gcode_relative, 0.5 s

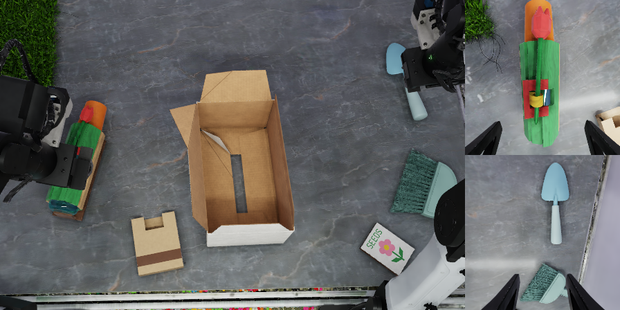R 408 -386 167, 23 -14 -96, 10 -98 17, 54. L 265 244 121, 29 -6 -96, -20 -98 1, 91. Camera 0 -2 850, 36 -6 -93, -2 -100 5

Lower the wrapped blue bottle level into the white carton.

T1 G91 G1 X18.2 Y-41.8 Z-38.8 A2.8 B7.6 C-1.0 S53.9
T2 G91 G1 X0.0 Y0.0 Z0.0 A0.0 B0.0 C0.0 S91.1
